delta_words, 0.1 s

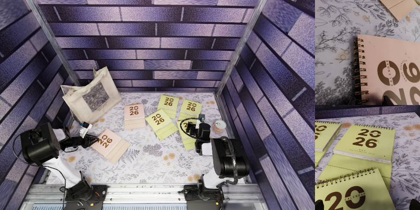R 263 805 506, 5 42 90, 100 4 -7, 95. L -396 862 424, 68 59 44, 72 -41 -55, 32. Camera 882, 1 77 64, 100 -1 0

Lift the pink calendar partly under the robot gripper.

R right 0 L right 8 down 2 near 5 ccw 2 close 1
